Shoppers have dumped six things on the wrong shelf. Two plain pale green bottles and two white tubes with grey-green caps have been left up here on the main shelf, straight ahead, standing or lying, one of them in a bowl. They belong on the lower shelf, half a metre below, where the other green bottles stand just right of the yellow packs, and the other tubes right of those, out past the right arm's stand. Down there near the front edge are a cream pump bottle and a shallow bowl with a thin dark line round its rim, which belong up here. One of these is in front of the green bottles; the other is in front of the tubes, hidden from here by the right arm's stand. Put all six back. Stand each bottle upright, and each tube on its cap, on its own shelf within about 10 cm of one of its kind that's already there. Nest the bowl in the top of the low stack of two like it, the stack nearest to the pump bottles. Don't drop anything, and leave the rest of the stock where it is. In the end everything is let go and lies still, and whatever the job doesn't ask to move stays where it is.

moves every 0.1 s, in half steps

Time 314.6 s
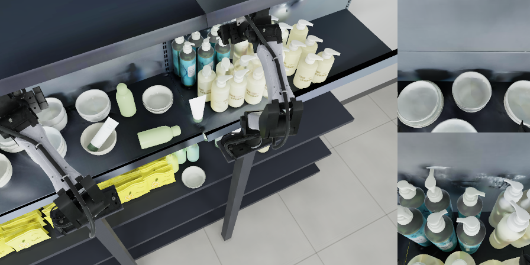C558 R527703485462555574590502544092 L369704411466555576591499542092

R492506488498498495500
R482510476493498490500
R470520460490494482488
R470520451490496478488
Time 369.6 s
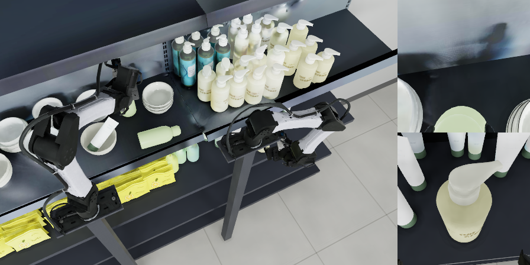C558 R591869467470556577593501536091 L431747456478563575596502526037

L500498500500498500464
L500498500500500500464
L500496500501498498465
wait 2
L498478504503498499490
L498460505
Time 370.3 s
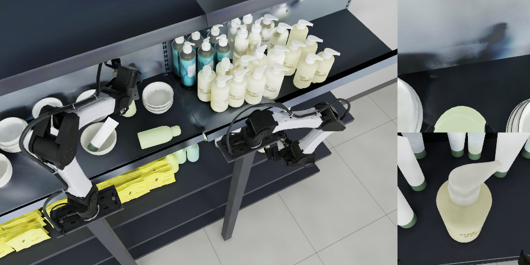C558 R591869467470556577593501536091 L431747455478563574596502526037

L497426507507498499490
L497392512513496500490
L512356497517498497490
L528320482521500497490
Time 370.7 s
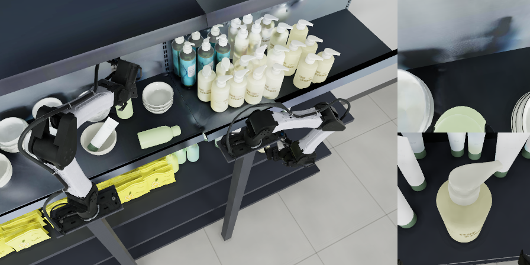C558 R591869467470556577593501536091 L430741453476569568596508525037

L523340488527498495490
L536362484530498492490
L537394466523496493490
L546406448516498494490
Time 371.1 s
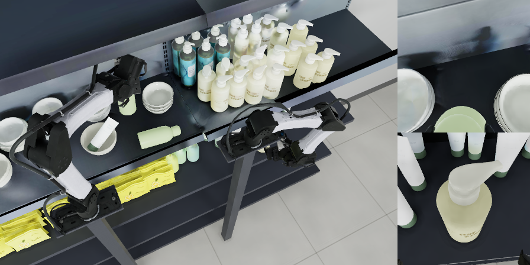C558 R591869467470556577593501536091 L437731447479569570597508521037

L556404451522498490490
L558400456526496487490
L558408456526494486490
L558420456525494485490
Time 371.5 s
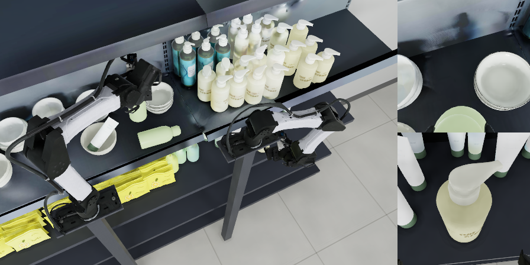C558 R591869467470556577593501536091 L447727438483569570598508516037

L559426457525494485490
L559428459523496484490
L560434459524496482490
L562444460521496483490
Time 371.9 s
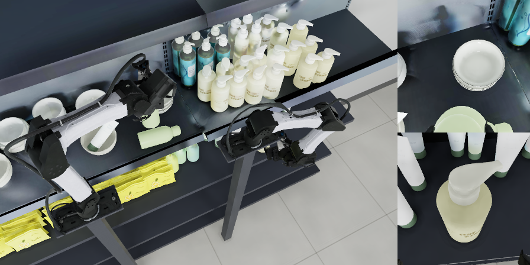C558 R591869467470556577593501536091 L460724428489568572599503511037

L562452460518496484490
L563464463517494486490
L563470463518494484490
L561476462518494484490
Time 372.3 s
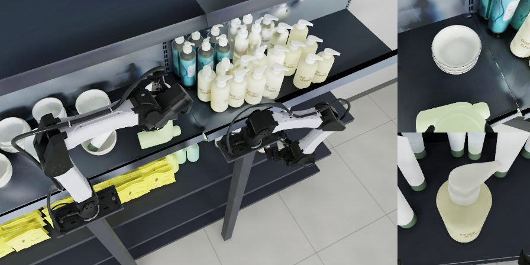C558 R591869467470556577593501536091 L472726419494569573600501507037

L557486467516494485490
L554496470517492488490
L552506473516492490490
L548514476516492490490
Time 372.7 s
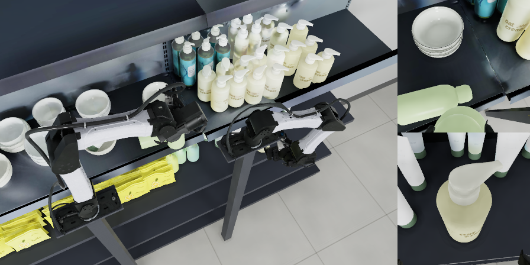C558 R591869467470556577593501536091 L481733412496569572600499506037

L544522481515492491490
L539530483517492492490
L531542486515492496490
L527552488516492499490
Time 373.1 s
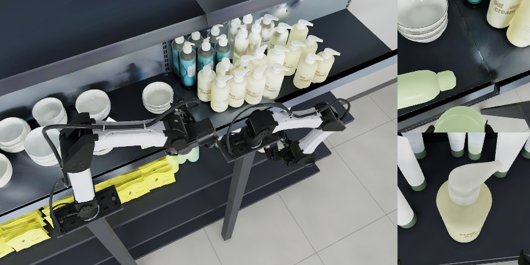C558 R591869467470556577593501536091 L489743408497569573600497506037

L526552492515492500490
L522554495517492501490
L519554498517492501490
L517554501519494502490
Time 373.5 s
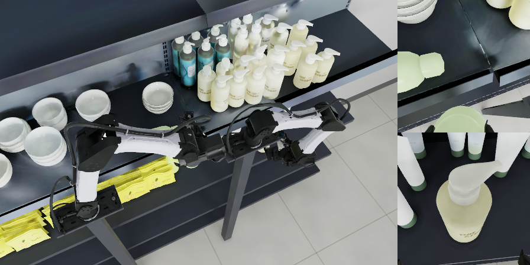C558 R591869467470556577593501536091 L494757406495568573600499508037

L514556502519494502490
L514556504519494502490
L512556503519496502490
L511556505520496500490
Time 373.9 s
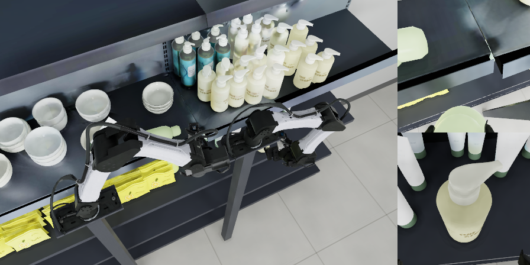C558 R591869467470556577593501536091 L496769405493567574600500509037

L509558504521496503490
L509558504521496503490
L507558503521498503490
L506556505520498500490
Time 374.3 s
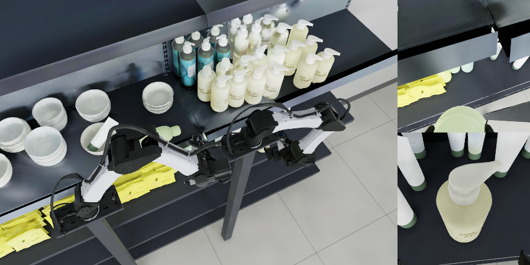C558 R591869467470556577593501536091 L499786405492565575600501509037

L506556505519498502490
L506558507521500503490
L507558508521500503490
L510554507519500502490
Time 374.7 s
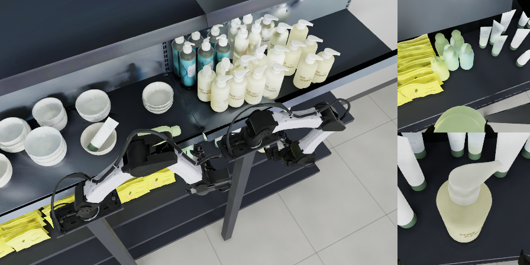C558 R591869467470556577593501536091 L499802405492564576600502509037

L510552511521500503490
L521550516521502498490
L528546520521502497490
L529542529521504498490
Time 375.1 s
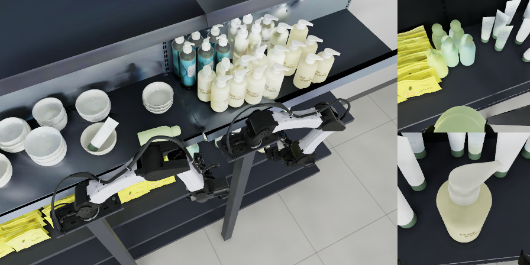C558 R591869467470556577593501536091 L499817405492563578600502508037

L526542538520504500490
L524542544518504504490
L520538557515502505490
L519536568514502504490
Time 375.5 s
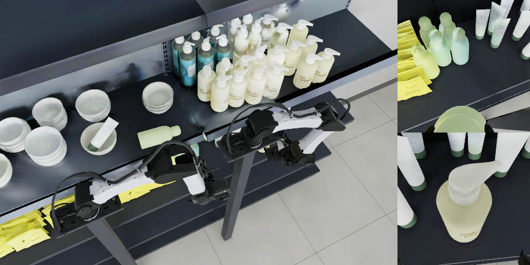C558 R591869467470556577593501536091 L502829410495561579600500506037

L520534571512502503490
L521530574509504504490
L521530574507506503490
L522530576506508505490
